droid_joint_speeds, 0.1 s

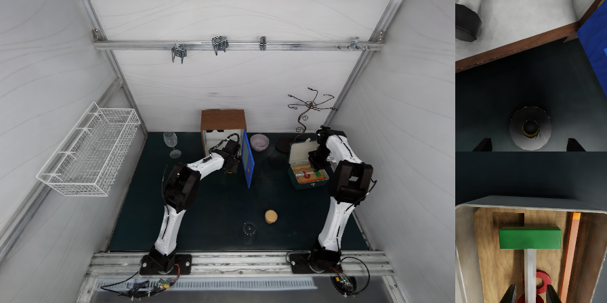R joints -11 123 109 -74 4 66, 414 -399 92, 1 -9 -100, -98 -22 0, 25. L joints -32 127 97 -33 -7 -12, 462 40 48, 46 -15 -88, -31 -95 0, 61. Camera -130 65 883, 64 -1 -77, -1 -100 1

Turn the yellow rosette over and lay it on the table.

[0.01, -0.01, -0.01, 0.00, 0.00, 0.01, 0.72, -0.01, 0.02, 0.04, -0.04, 0.00, 0.00, 0.36]
